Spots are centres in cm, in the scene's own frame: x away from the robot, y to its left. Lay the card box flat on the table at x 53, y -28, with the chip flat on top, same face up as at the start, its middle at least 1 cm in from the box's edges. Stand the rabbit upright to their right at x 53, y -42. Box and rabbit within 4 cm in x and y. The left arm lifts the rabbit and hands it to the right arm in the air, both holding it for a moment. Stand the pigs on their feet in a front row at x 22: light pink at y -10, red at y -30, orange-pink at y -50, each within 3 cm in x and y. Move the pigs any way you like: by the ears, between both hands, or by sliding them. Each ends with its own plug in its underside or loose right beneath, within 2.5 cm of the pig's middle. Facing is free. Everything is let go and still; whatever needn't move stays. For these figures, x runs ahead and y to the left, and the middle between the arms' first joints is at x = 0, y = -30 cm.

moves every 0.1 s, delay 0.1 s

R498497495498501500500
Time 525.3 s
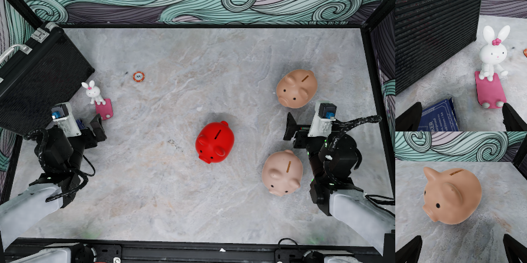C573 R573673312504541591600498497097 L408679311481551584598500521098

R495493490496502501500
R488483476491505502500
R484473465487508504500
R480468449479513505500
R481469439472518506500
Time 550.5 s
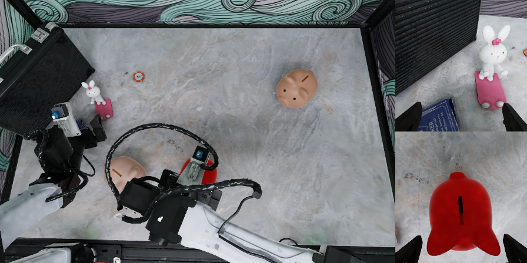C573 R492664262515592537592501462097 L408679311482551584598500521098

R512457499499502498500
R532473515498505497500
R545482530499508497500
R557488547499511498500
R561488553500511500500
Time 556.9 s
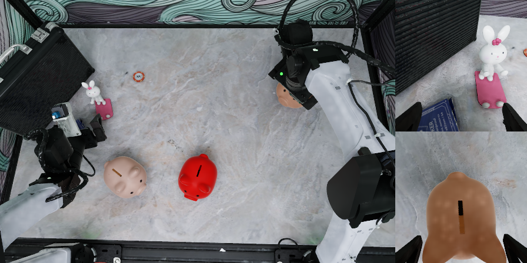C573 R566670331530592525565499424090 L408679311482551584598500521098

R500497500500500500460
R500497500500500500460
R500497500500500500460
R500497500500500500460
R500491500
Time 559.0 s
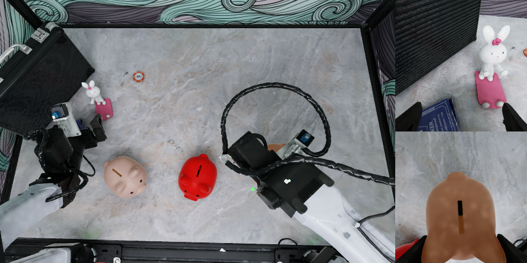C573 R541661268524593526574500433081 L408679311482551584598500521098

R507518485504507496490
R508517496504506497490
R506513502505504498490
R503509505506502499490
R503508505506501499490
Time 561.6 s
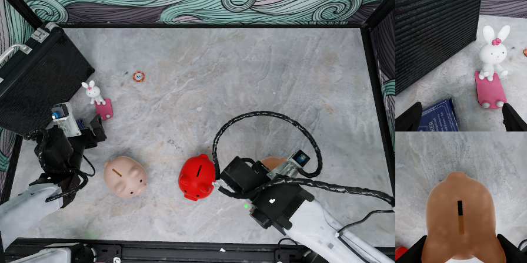C573 R542670263528592528570500428081 L408679311482551584598500521098

hold
hold
hold
R501500499500500500518
R501500499500500500518
R500500499500500500516
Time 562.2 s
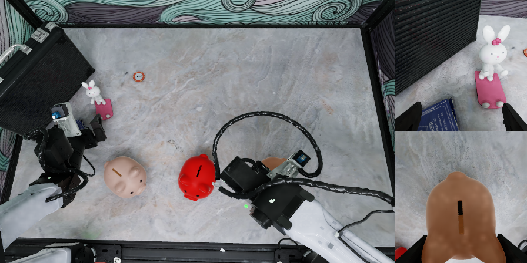C573 R542670263529592528570500428096 L408679311482551584598500521098

hold
hold
hold
R499494498 L505495501501498500468
R498488497 L511489502502497501468
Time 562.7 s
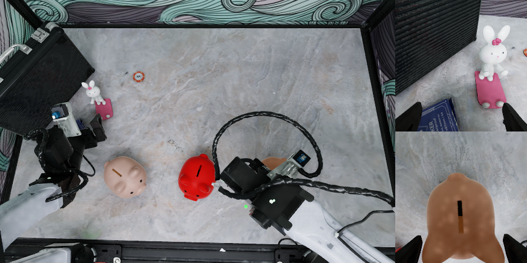C573 R542669263530591528570499428097 L408679311481551584598500521083

R495471495 L523476506504492501483
R491456495 L531461509507488502500
R490453499501498502473 L527457516508484502500
R493459501501496501473 L516463518508482502500
R494473511505484499484 L498483515503483502500
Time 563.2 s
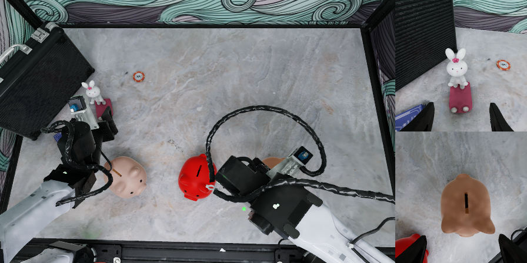C573 R539658263527591530571502430079 L424668315479545587597500523067

R491481522509472499500 L487500511500487502500
R485486534513461500500 L486508504498491502500
R480487545517455502500 L489505501498494501500
R476487553519452502500 L491499502500495500500
R471486557521450503500 L492497502501496500500
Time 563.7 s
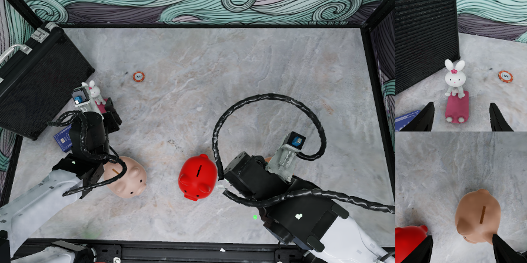C573 R537653271516588546591505458071 L424667318471544585595501532067

R464484558522448504500 L493497502501496500500
R459481557522446506500 L493497502501496501500
R456477557523444507500 L494497502501496501500
R454474556525443508500 L494497502501496501500
R454474554525443508500 L494497502501497500500
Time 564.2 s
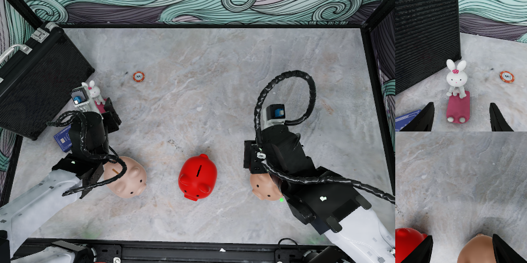C573 R533653291483578561598508517071 L423667318470544585594501533067

R454476550525443507500 L495497502501497500500
R457475542523449507500 L495497502501497500500
R460468536523454508500 L495497502501497500500
R464461528522464509500 L495497502501497500500
R471462521520472509500 L495497502
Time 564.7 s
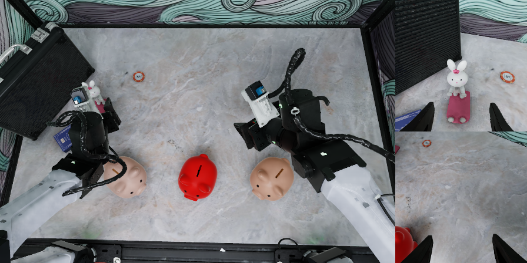C573 R526655305455571554580506560071 L423667318470544585594501533067

R478468513516480509500 L495497502
R483473510512486508500 L496498502
R486475509510490507500 L497500501
R487476510510492507500
R489476510509493507500
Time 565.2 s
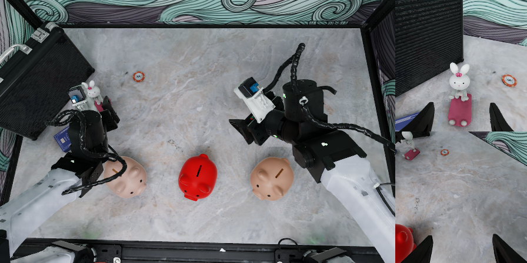C573 R522652307445566551569503572071 L422666319468543585594500535067

R489477509509494507500
R490477510509494507500
R490478510509495507500
R490478509509495507500
R490478509508495507500
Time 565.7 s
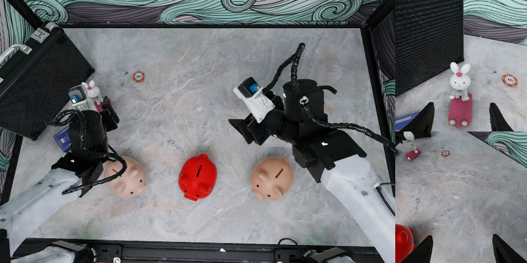C573 R522652307444565551569502572071 L422667319468543584593500536067

R490479509508495506500
R490479508508495506500
R491479508508495506500
R491479509508495506500
R491479509508495506500
R490479508508495506500
R491479508508495506500
R491479508508495506500
R491479509508495506500
R491479508508495506500
R490479508508495506500
R491479508508495506500
R491479508508495506500
R491479509508495506500
R491479508508495506500
R491479508508495506500 L498504504
R491479508508495506500 L496507507499499500500
R490479508508495506500 L491514518500497500500
R491479508508495506500 L488517527501497500500
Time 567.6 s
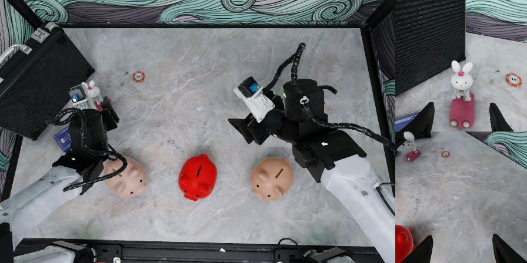C573 R521652307444565551569502573071 L420669320466545583593502537067

R491480508507495506500 L487515531503498500500
R492481508507496506500 L488510531504500499500
R492482508506496505500 L495501525505502499500
R493483507506496505500 L500496520505504499500
R493483507506496505500 L504495512504504499500
